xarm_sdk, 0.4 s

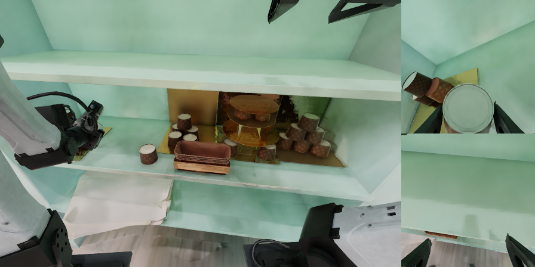R 194 -176 418, 83 -2 -55, -2 -100 2, 92. L 414 346 85, 94 11 -33, -8 -84 -53, 57. Camera -94 -4 402, 82 -6 -56, -6 -100 2
right.set_servo_cartesian([194.4, -175.8, 417.7, 178.4, -56.4, 0.3])
right.set_gripper_position(850)
left.set_servo_cartesian([414.2, 345.6, 84.8, -121.7, -51.3, -57.3])
left.set_gripper_position(526)

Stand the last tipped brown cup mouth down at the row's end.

right.set_servo_cartesian([194.5, -175.9, 418.0, 178.5, -56.5, 0.2])
left.set_servo_cartesian([429.6, 347.1, 90.0, -142.1, -72.6, -39.3])
left.set_gripper_position(514)
